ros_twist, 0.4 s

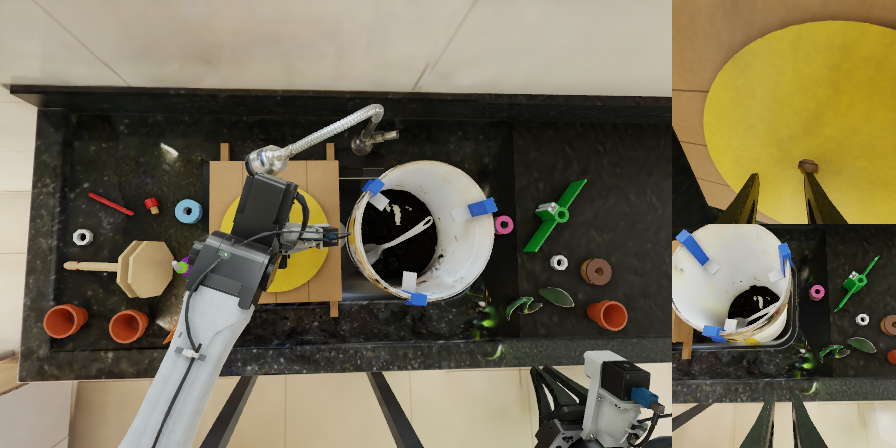R 288 -322 259, 57 0 -82, -1 -100 0, 16. L 502 65 102, 24 -2 -97, -97 0 -24, 37. Camera 459 -10 692, 8 -7 -99, -1 -100 6

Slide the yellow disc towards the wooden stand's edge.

right_twist: {linear: {x: 0.000, y: 0.000, z: 0.000}, angular: {x: 0.00, y: 0.00, z: 0.00}}
right_gripper: {position: 0.015}
left_twist: {linear: {x: -0.002, y: -0.001, z: -0.026}, angular: {x: 0.00, y: 0.00, z: 0.00}}
left_gripper: {position: 0.037}
